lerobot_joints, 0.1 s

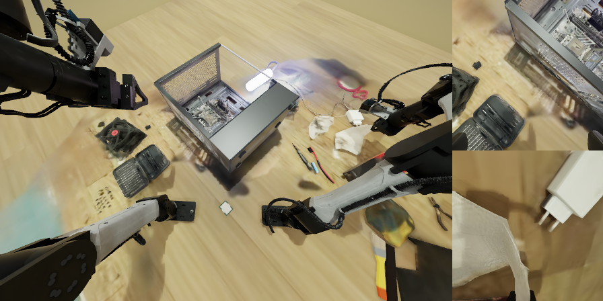R joints -46 131 115 -57 2 -88, 357 -603 87, 19 -23 -96, 64 -71 29, 8. L joints 12 77 98 -84 7 12, 273 266 316, 47 -2 -88, -3 -100 1, 94. Camera 57 2 561, 35 3 -94, 5 -100 -2
{"right_j1.pos": -45.8, "right_j2.pos": 130.8, "right_j3.pos": 115.1, "right_j4.pos": -57.2, "right_j5.pos": 1.8, "right_j6.pos": -87.6, "right_grip.pos": 9, "left_j1.pos": 12.3, "left_j2.pos": 76.5, "left_j3.pos": 98.3, "left_j4.pos": -84.5, "left_j5.pos": 7.0, "left_j6.pos": 11.9, "left_grip.pos": 100}

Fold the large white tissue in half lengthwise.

{"right_j1.pos": -44.8, "right_j2.pos": 118.1, "right_j3.pos": 101.3, "right_j4.pos": -47.7, "right_j5.pos": 3.2, "right_j6.pos": -84.8, "right_grip.pos": 3, "left_j1.pos": 12.3, "left_j2.pos": 76.5, "left_j3.pos": 98.3, "left_j4.pos": -84.5, "left_j5.pos": 7.0, "left_j6.pos": 11.9, "left_grip.pos": 100}
